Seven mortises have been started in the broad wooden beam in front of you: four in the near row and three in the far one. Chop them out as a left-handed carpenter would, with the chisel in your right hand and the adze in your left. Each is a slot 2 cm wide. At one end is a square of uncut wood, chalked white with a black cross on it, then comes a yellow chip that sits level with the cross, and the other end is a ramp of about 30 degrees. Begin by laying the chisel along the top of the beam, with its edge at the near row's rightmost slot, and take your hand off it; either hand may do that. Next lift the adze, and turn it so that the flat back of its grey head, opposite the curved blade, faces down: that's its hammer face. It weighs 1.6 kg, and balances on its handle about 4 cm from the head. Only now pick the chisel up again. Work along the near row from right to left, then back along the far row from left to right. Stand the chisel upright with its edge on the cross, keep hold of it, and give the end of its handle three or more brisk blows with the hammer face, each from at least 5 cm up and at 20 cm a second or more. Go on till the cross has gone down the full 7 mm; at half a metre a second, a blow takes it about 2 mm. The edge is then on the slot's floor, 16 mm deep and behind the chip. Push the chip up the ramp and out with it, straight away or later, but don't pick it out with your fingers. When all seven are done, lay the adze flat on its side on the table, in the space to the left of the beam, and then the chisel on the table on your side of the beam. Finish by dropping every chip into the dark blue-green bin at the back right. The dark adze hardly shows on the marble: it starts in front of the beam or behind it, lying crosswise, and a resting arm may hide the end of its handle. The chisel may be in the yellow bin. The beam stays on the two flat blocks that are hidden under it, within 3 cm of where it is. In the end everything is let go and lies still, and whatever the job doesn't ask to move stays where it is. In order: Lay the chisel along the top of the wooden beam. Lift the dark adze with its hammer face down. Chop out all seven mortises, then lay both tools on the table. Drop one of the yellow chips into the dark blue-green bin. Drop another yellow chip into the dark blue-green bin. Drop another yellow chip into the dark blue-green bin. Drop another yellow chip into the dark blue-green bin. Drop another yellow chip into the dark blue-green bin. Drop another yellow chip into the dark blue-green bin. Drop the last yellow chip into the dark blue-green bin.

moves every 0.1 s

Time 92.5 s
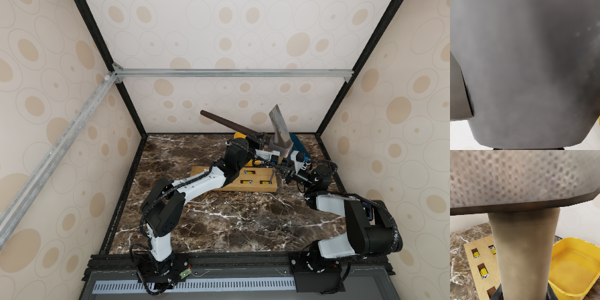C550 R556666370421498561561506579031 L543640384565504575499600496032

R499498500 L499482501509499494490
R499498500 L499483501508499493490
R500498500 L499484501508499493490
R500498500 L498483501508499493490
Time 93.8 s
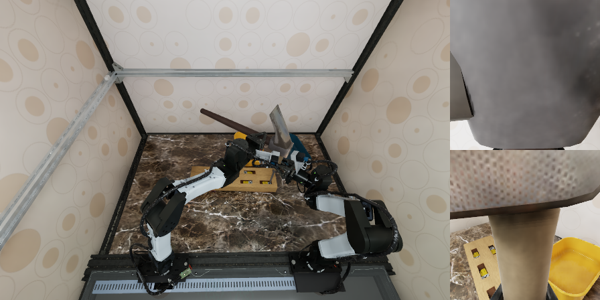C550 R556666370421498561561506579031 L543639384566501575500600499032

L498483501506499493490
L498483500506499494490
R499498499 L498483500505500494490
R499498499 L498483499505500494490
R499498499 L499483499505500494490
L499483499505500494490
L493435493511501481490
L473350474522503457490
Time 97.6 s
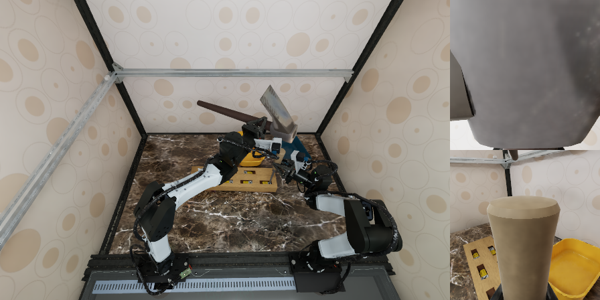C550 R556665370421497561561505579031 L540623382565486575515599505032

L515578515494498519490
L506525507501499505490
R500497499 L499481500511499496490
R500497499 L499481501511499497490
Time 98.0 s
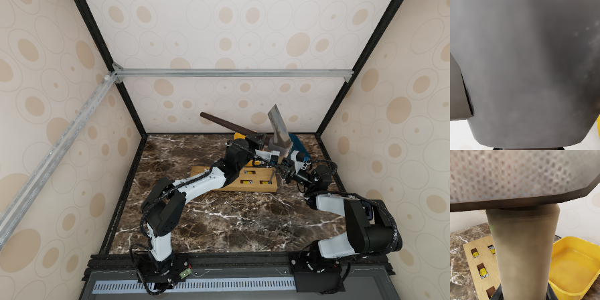C550 R556666370421498562561506579031 L543641384565504576501600494032

R500497499 L499481501511499497490
R500497499 L499482501510499496490
R500497499 L499482501509499496490
R499497499 L499483501508499495490
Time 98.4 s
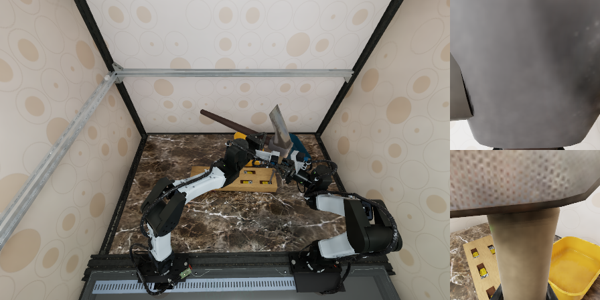C550 R556666370421498562561506579031 L543640384565502576499600498032

R500497499 L499484500507499494490
R500497499 L499485500506500494490
R500497499 L499485500506500494490
R499497499 L499485500505500494490
R499497499 L500485499505500493490
R500497499 L500485500505500493490
R500497499 L499484500505500493490
R500497499 L499484500505500493490
R499497499 L499484500505500494490
R500497499 L500484500505500494490
R500497499 L500484499506500493490
R500498499 L500484499506500493490
R500498499 L499484500506500493490
R500498500 L499484500506500494490
R500498500 L499484500506500494490
R500498500 L500484499506500494490
R500499500500500500490 L499484499506500494490
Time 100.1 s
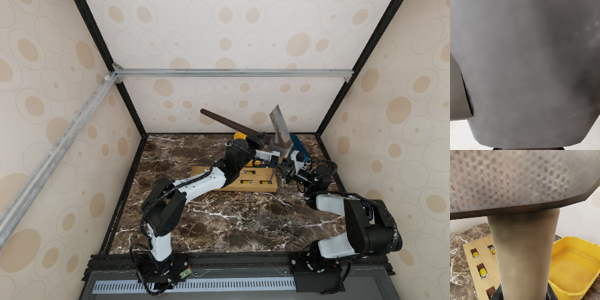C550 R556666370421498562562507579031 L543640384565501576499600499032

R500500500 L499483499506500494490
L499483499506500494490
L499483499506500494490
L499483499505500494490
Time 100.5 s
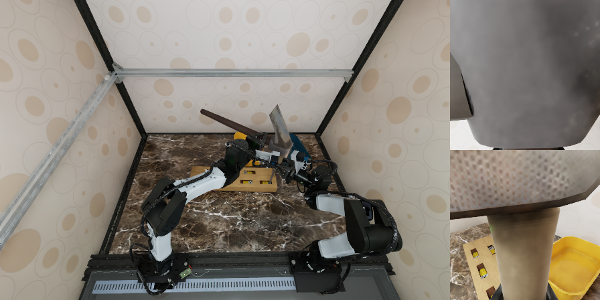C550 R556666370421498562562507578031 L543640384565501576500600499032

L499483499505500494490
L499483499505500495490
L499483499505500495490
L499483499505500495490
L499483499506500495490
L494439494511501483490
L476360477521503460490
L476361477521503461490
L477364477521503462490
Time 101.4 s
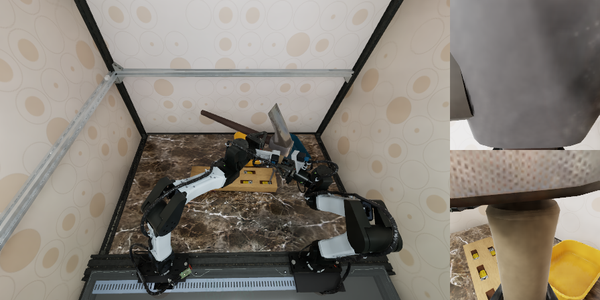C550 R556664370421496561561504579031 L543638384565500576504600497032

R500505501497500500490 L477368477522502465490
R500508503496501500490 L476374477522502467490
R501508503496501500490 L476376477522502468490
R501508503496501500490 L476377477522502468490
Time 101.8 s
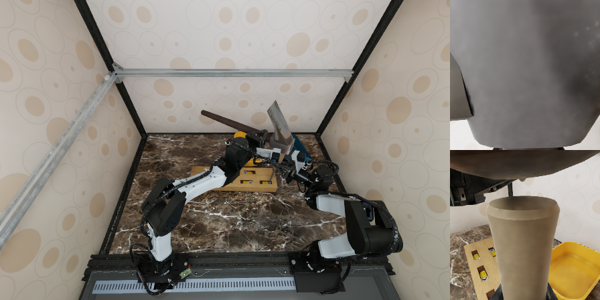C550 R556664370421495561560503580031 L544636384565498576507600496032

R501508503496501500490 L476379477523501469490
R501508503496501500490 L476385477523501471490
R500508503496501500490 L476396477523500474490
R500508502496501500490 L464368465527502465490
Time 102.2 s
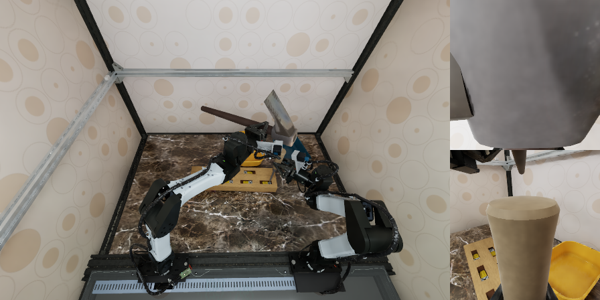C550 R556664370421496561561504579031 L543625384565490575516599499032

R500507502496501501490 L467385469525501468490
R500505501 L473407474522501472490
R499503500 L480435480520500478490
L488462488516500484490
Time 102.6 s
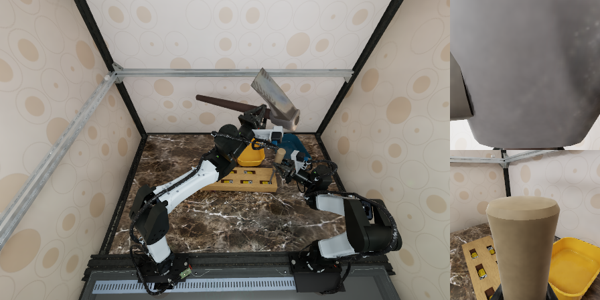C550 R556666371422497562562506578031 L535598377561467572536593512032

L495482495512500489490
L499493499509500493490
L500495499508500493490
L500494498508500493490
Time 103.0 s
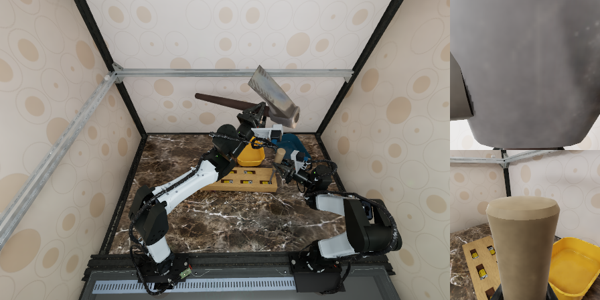C550 R556666371422497562562506578031 L535596377560465572538592513032

L500494498509500493490
L499492498509500493490
L496488496509500492490
L492479491511500491490
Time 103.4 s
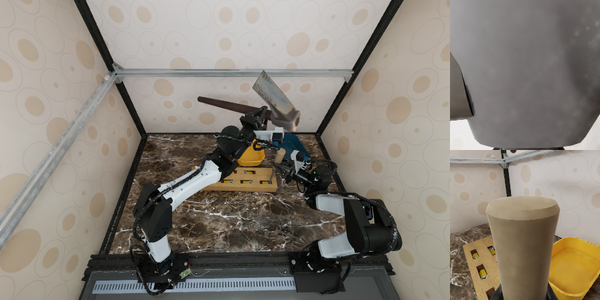C550 R556666371422497562562507578031 L538604380561470573534594510032

L488469487512500489490
L486460485513500487490
L485456484514501486490
L485456485514501486490
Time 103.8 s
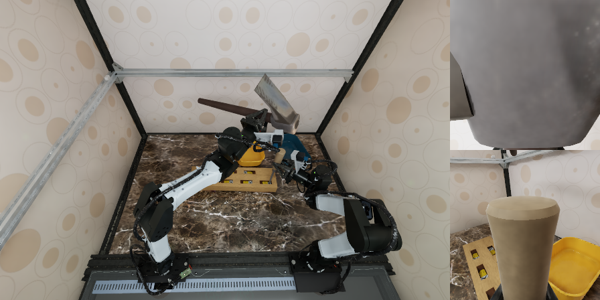C550 R556666371421497562562507578031 L538606380562472573532594509032

L498498498508499498490
L516578514498497520490
L520620520493496532490
L518606518493497527490
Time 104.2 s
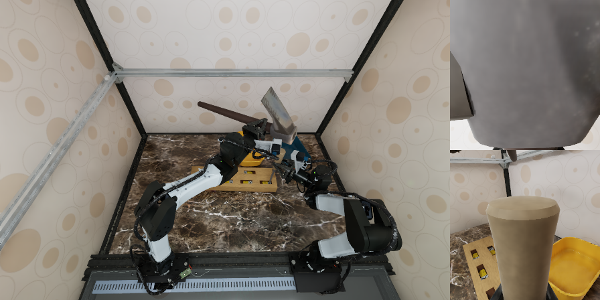C550 R556666371421497562562507578031 L541625382565488575513599504032

L513571513496498517490
L505520506502499504490
R499499498 L499482500511499497490
R499498498 L498482501511499497490
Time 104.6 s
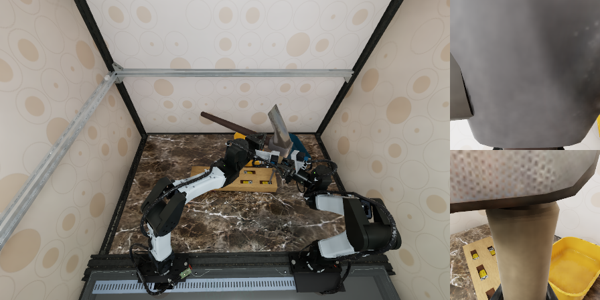C550 R556666371422497562562508578031 L543641384565503576501600495032

R500499498 L499483501510499497490
R499499498 L499483500509499497490
R500499498 L499484500508499496490
R500499498 L498485501507499495490
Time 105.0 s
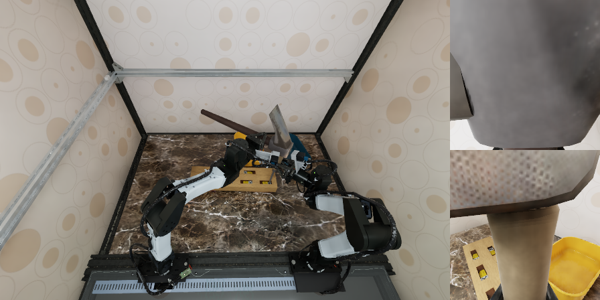C550 R556666371422497562562508578031 L543640384566502575500600498032

R500499498 L498485501507499495490
R500499498 L498485501506499495490
R500499498 L499486500506499494490
R500499498 L499486500505499494490
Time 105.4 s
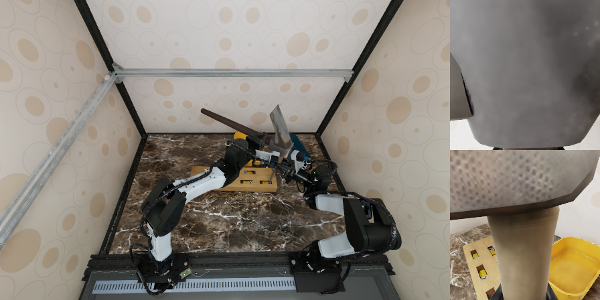C550 R556666371422497562562508578031 L543640384566502575499600499032

L499486500505499494490
L498486501505499494490
L498486501505499494490
L498485501505499494490
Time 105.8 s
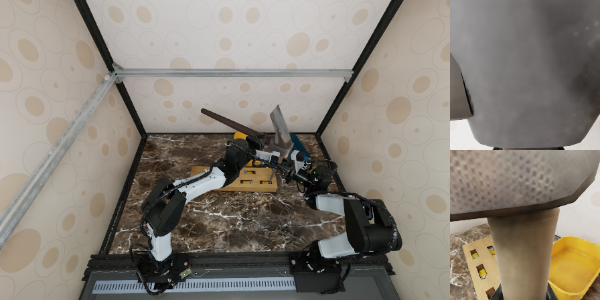C550 R556666371422498562562508578031 L543640384566502575499600499032

L499485500505499494490
L492437494511500481490
L472350475522503456490
L472351475522503456490
L473354475522503458490
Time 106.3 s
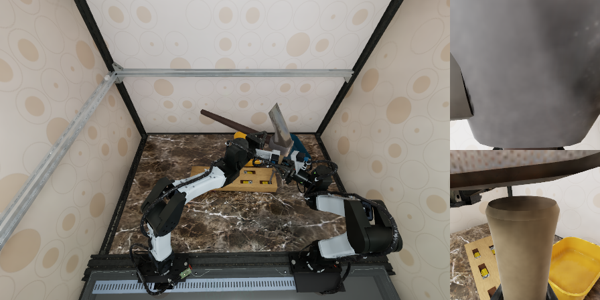C550 R556666370421497561561507579031 L543638384565500576503600497032

R501500502 L474359474524503461490
R501500502 L474366473524503463490
R501501502 L475371472524503465490
R501500502 L475372472524504465490
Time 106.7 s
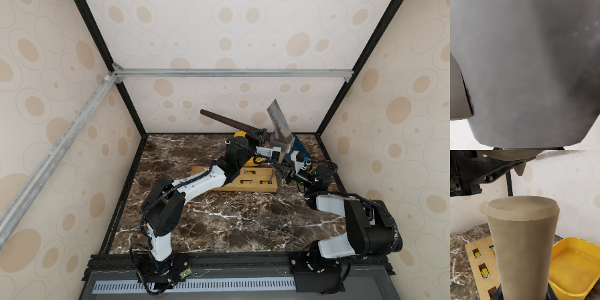C550 R556666370421497561561507579031 L543634385564498576507600497032

R501500502 L474374473524503466490
R501500502 L474380473524503468490
R501500502 L475392474523502471490
R501500502 L463365462528503463490
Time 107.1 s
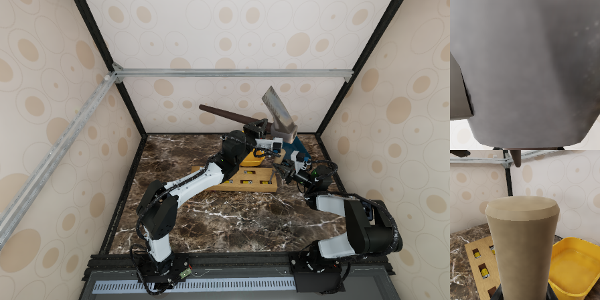C550 R556666370421497561561507579031 L540617382564485576521598502032

R501500502 L469388467526503467490
L476416474523502473490
L483447483519501480490
L493476491514501487490
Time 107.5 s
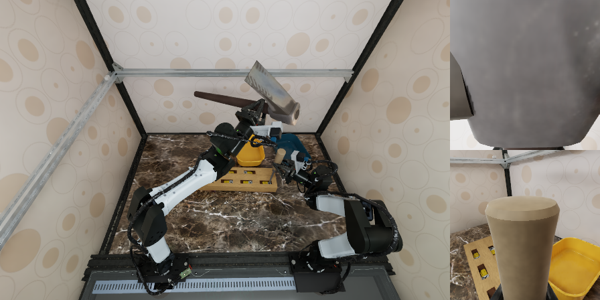C550 R556665370421497562561506579031 L533592376559462571541590514032

L501496499509500493490
L506507503506500496490
L506509504506500497490
L505508504506500497490
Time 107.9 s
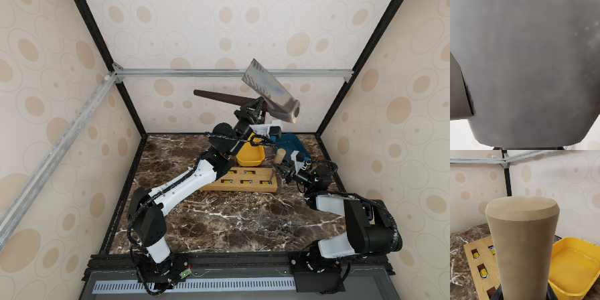C550 R556666370421497562561507579031 L533590375558459570543589516032

L505506503506500496490
L502500499507500495490
L496491494508500493490
L489477489510500491490
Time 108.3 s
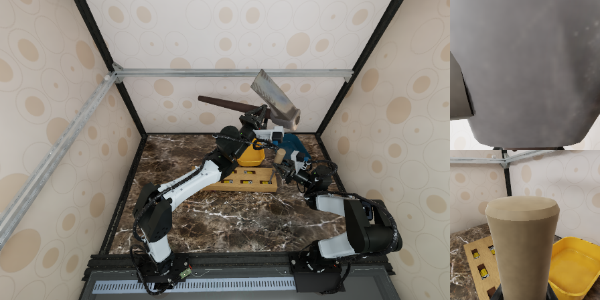C550 R556666370421497562561507579031 L537602379561468572536593511032

L485463485512500488490
L482453483514500486490
L482451482515500485490
L481451483515500485490
R497499500501499500490 L481451483514500485490
R494499500501498500490 L482451483514500485490
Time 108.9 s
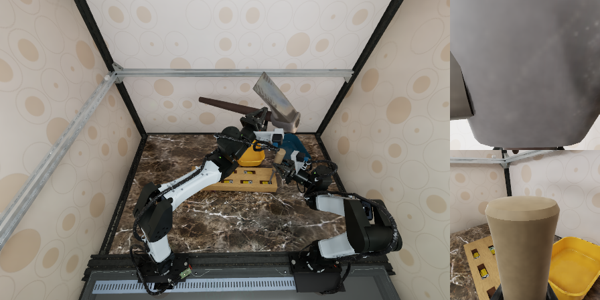C550 R556666370421497562561507579031 L538604379562470572534593509032

R495498500 L482452483514500485490
R495498499 L482452483514500485490
R496498499 L482452483514500485490
R496498499 L482453483514500485490
R496498499 L482453483514500485490
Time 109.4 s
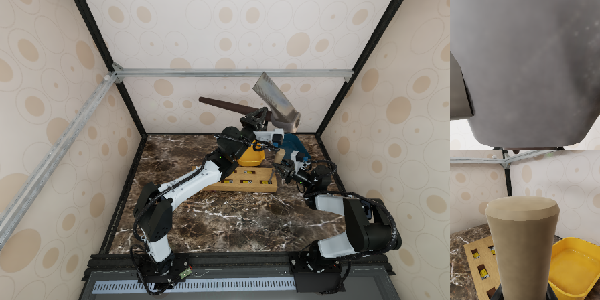C550 R556666370421497561561507579031 L538603379562470572534593509032

R496498499 L482453483514500485490
R497498500 L483454484514500485490
L484457485514500486490
L486460486513500486490
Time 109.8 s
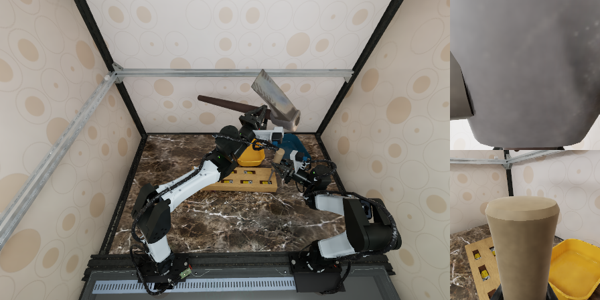C550 R555665370420497560560506580031 L537600378562467572536593511032

L487465488512500487490
L488468489512500487490
L488470490512500488490
L489470489512500488490
R497502500499499499490 L480471488512498488490
R493503500499498499490 L472470487512497488490
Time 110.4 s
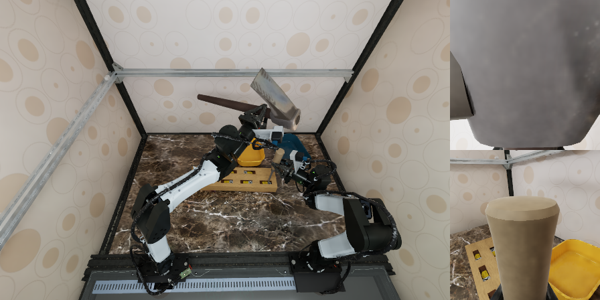C550 R554665370420496560560506580031 L536599378561466571537592512032

R490504500499497499490 L464471486512496488490
R489506500498496499490 L457472486512495488490
R490506500498497499490 L455476486512494488490
R490504500499497499490 L458480487511494489490
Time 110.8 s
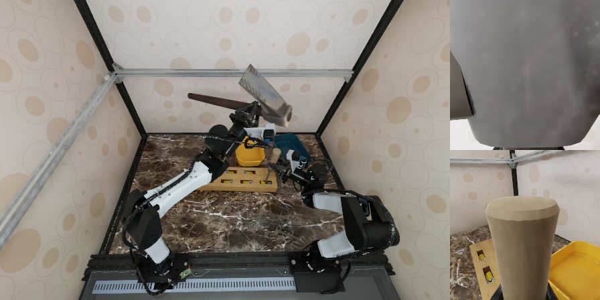C550 R551665370418497557557506582031 L527594376558464573538591515032

R490501499499497500490 L462485488511495490490
R490500498499497500490 L465489490510495490490
R491499497500497500490 L466492491510495491490
R490499497500497500490 L467493492510495491490
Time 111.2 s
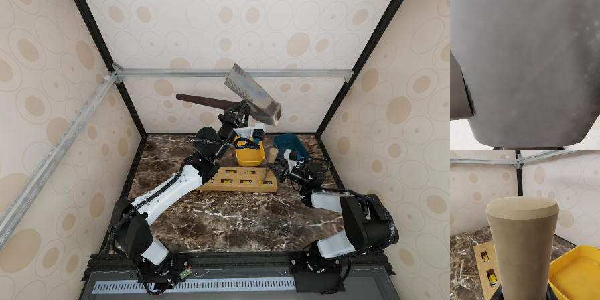C550 R548664370416496554554505584031 L519593375554462575539590518032

R491498497500497500490 L467493492510495491490
R490497497500497500490 L467492491510495491490
R491496498501497500490 L475491491510497491490
R491496498501497500490 L483491492510498491490
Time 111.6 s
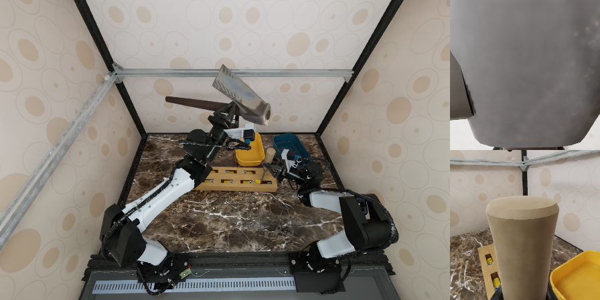C550 R545663369414495551551504586031 L510593374550462578538590520032

R492496497501497500490 L491491493510499492490
R493495497501497500490 L495495495509500492490
R496490494503498500490 L496498496508500493490
R498483491505499501490 L497498497508500493490
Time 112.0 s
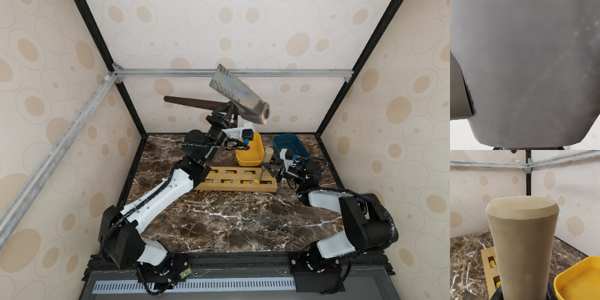C550 R542661368413494549549502587031 L509592373549460577539590521032

R500478488507499501490 L496496496508500493490
R502472485509499501490 L495489495510500492490
R492481493505504500490 L494481493511500491490
R483493499500507499490 L493474491513500490490
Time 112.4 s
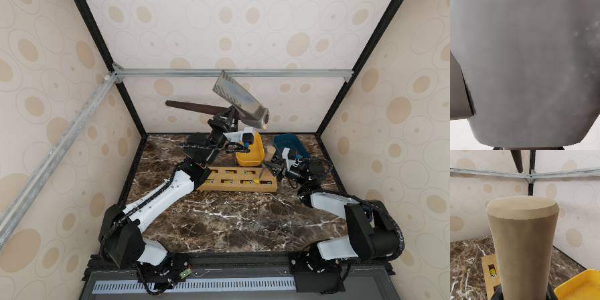C550 R540654365413489548548496587031 L510598374550464579537591518032

R481503505496509499490 L492472491513500490490
R487507511495512498490 L492471490513499490490
R493506515496514498490 L491469489514500490490
R495503514497513499490 L489466487514500489490
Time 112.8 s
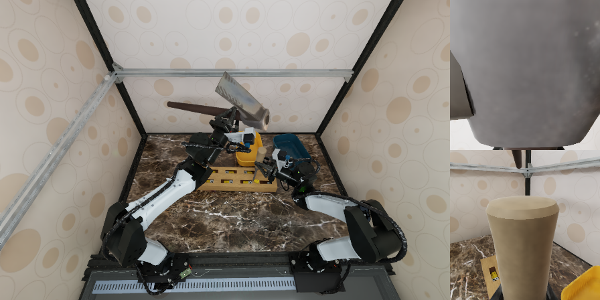C550 R533656366416493553554500584031 L511600376551466579535592516032

R496502512498511499490 L487463485515500489490
R498502511499509499490 L486460483515500488490
R500505509499507499490 L486460483516500488490
R501507508499506499490 L486460483516500488490
